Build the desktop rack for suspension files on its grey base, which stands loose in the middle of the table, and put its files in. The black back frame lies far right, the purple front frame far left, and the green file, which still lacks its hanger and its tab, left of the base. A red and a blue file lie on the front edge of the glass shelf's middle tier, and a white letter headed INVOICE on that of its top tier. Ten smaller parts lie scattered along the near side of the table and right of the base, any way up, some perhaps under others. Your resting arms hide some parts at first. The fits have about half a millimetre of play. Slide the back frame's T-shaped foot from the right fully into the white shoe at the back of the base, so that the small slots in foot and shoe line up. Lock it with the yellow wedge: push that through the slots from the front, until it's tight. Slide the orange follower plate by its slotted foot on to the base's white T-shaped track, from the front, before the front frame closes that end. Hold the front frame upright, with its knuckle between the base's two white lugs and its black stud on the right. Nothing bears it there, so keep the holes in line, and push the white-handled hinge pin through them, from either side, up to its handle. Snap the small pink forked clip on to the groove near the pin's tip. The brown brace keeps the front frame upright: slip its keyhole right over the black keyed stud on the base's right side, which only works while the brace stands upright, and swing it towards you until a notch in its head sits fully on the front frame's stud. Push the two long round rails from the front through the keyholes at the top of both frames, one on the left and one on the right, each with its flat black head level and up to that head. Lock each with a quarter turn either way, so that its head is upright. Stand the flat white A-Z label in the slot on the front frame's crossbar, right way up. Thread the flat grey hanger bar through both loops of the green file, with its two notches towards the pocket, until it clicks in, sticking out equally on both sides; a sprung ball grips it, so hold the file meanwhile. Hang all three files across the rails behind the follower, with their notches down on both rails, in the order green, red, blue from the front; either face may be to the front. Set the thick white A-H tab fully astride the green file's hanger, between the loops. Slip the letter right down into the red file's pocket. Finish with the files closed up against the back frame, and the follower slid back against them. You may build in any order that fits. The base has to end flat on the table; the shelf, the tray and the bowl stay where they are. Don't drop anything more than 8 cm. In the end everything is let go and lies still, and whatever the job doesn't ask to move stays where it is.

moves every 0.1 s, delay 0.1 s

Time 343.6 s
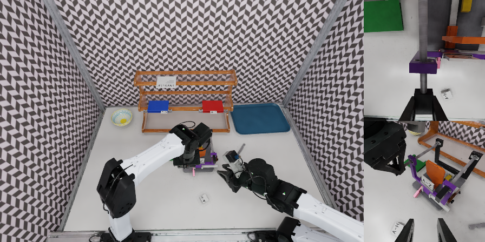C549 R533675339437551558570506571032 L499682347498599514600501504022

L499501513
L499501513503500500490
L499501513503499500490
L499501513504499500490
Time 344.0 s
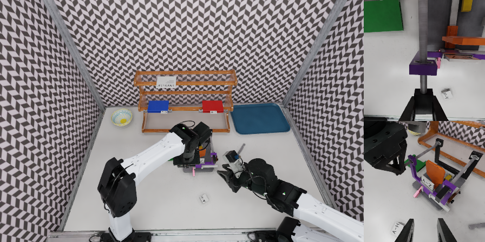C549 R533675339437551558570506571032 L499682347498599513600501504022

L499501512504499500490
L499500512504499500490
L499500512504499500490
L499500512504499500490
L499500511504499500490
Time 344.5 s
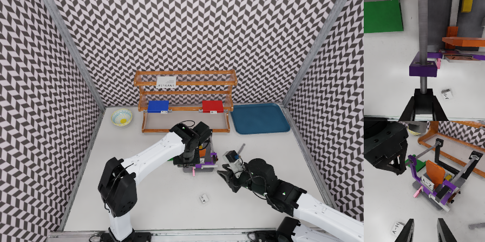C549 R533675339437551558570506571032 L499683349498599514600501504022

L500499504
hold
hold
hold
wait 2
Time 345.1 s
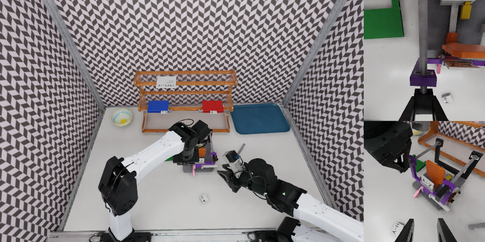C549 R533675339437551558570506571032 L499683351498599515600501503022

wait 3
L500499502500500499490
L500500504500501500490
L500500506
L500500507501502499490
L500500509
